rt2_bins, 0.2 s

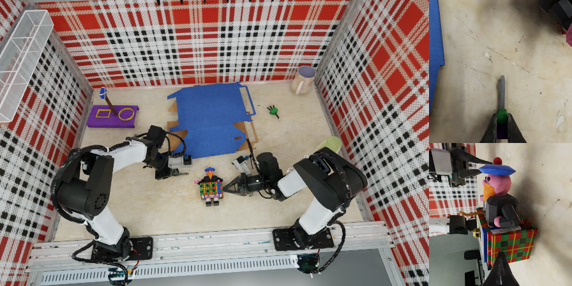R 182 -56 50, -2 94 -35, 7 -35 -93, 0. L 272 136 20, 0 -42 -91, -100 0 1, 13. Camera -111 3 874, 51 -3 -86, -6 -100 0

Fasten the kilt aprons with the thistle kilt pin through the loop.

0 128 128 128 128 128 128 255 126 127 139 128 129 129 255
